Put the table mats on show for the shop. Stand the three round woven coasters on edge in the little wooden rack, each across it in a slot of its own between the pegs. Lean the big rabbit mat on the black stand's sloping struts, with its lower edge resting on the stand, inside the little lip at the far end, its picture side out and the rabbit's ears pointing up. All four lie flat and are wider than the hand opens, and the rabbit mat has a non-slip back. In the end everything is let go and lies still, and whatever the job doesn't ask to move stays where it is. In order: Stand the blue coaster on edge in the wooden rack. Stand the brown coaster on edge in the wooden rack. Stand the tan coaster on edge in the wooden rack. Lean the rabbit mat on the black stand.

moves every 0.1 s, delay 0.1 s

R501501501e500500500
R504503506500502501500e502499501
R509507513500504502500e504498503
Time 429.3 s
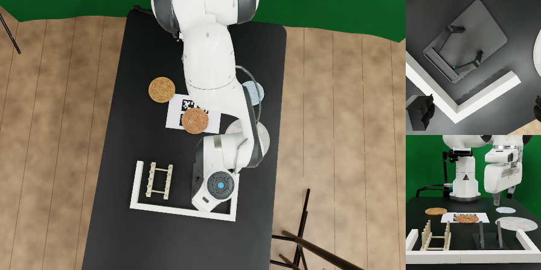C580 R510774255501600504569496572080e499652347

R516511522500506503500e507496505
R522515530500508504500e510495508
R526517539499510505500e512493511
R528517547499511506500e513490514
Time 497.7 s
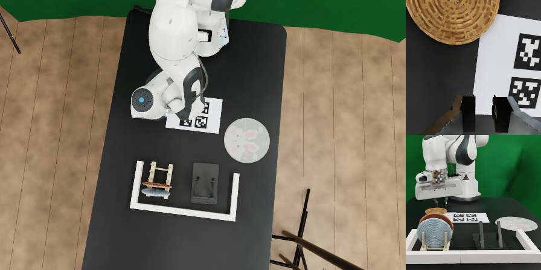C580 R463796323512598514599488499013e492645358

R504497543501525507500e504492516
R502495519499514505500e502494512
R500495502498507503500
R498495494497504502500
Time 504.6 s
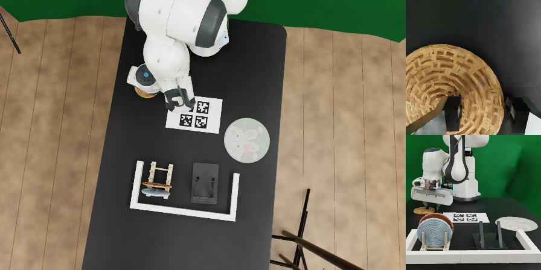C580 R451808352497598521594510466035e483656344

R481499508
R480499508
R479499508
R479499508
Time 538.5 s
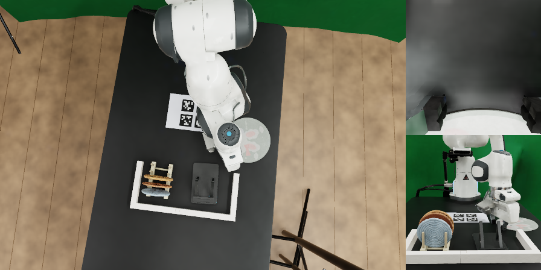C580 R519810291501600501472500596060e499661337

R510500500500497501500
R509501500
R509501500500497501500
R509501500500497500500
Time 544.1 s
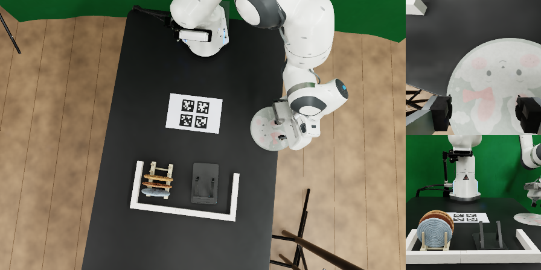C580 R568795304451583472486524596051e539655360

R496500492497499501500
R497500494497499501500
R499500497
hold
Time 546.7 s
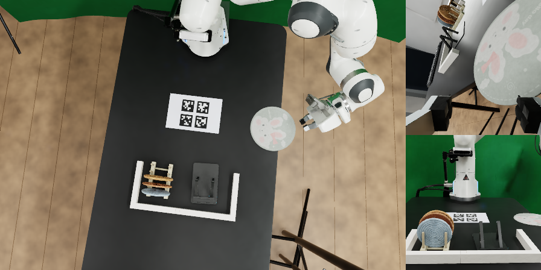C580 R592797309416534457508585552051e571686370

R508524503481518506500
R505526502481518506500
R504526502481518506500
R504526502481518506500
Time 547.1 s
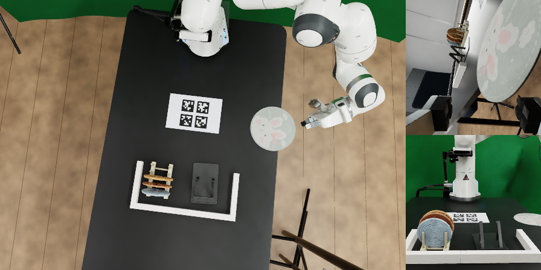C580 R594801310408518465507595529051e576704371

R505526503481518506500
R502525503484519505500
R499524502486519504500
R490520500492520502500
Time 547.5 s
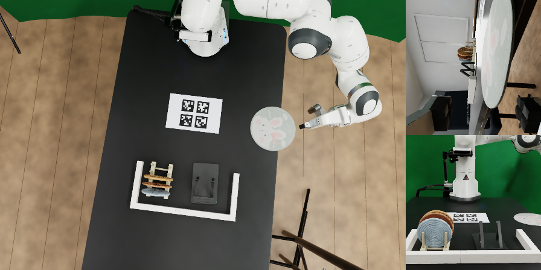C580 R594805310403505475503600509051e577721371

R483517498496519500500
R479513496500518497500
R484508496502514496500
R487503498503513496500
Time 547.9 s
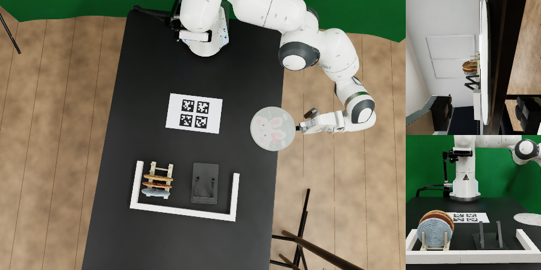C580 R590810311401498489498600497051e574737368

R489501501504512496500
R489501503504511496500
R488502502504511496500
R487501502504511497500e495491484
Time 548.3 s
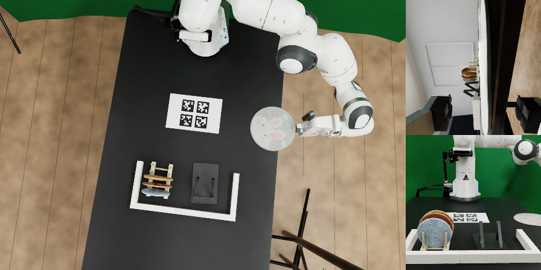C580 R587810309400499496499600497051e572737365

R489500502504510497500
R490500503504510496500
R491498502504509496500
R494497502504508496500
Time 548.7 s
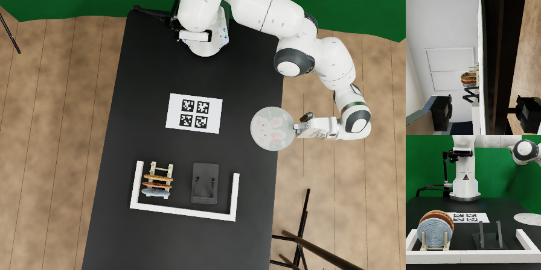C580 R584811309400499501499600496051e571737362

R495497504505507497500
R496497505505506497500
R497498505505506497500
R497499505505506497500
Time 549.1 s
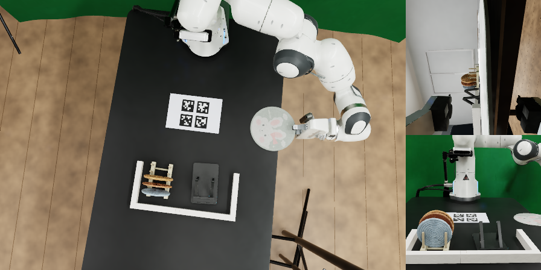C580 R584810308400499503499600496051e571737361

R497498505505506497500
R497499504504505497500
R497498502503504497500
R498499502502502498500
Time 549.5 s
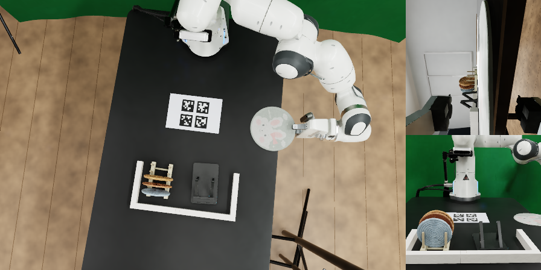C580 R583810309400501506501600499051e571736360

hold
R500502501
R500503501
R500503500
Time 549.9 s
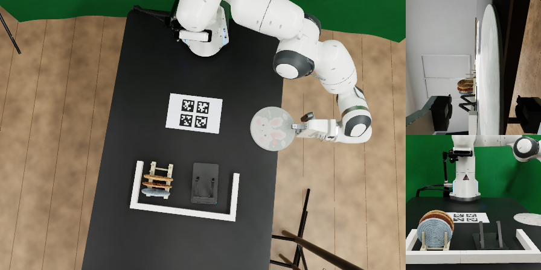C580 R583809310400502509502600501051e571733360

R500502500
hold
hold
hold
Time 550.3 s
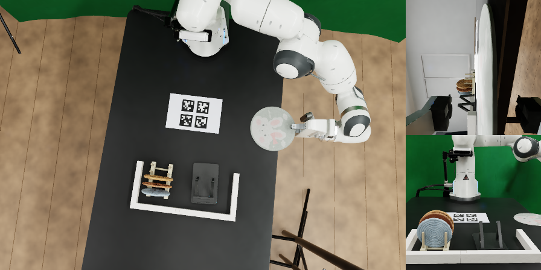C580 R582810310400502508502600500051e571733360

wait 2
R500499498
R500499498
R500499498
hold
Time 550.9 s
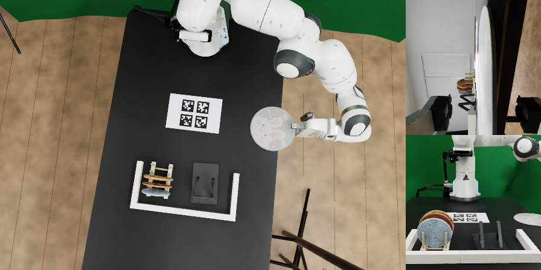C580 R583810310400502508502600500051e571733360

hold
hold
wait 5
R500501499500500501460
R500501499500500500460
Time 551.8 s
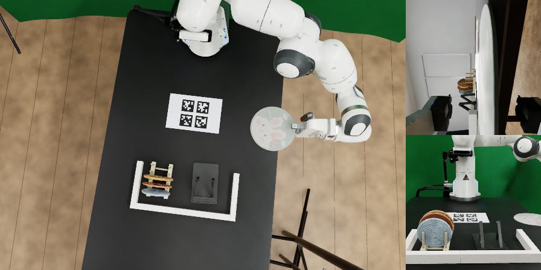C580 R583810310400502507502600500043e571733360

R500501499500500500464
R500501500501500500484
hold
hold
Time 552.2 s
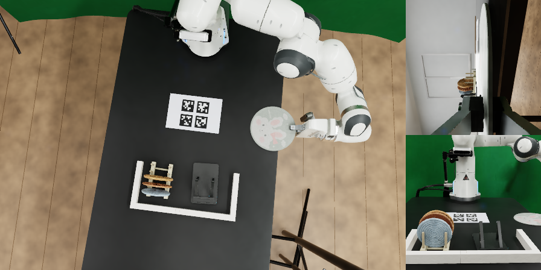C580 R583810310400502507502600500002e571733360

hold
R500496500
R500491500
R499476499501498500499
R498462498502496499499
